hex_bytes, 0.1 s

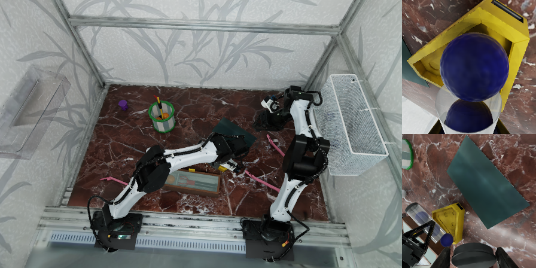R 255 823 529, -56 82 12, 83 55 10, 44. L 62 906 437, -10 88 47, -57 34 -75, 41. Camera 972, 0 86 51, 100 0 0

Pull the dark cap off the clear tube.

800800800800800800FFF7C980E80F8007E980EFFF
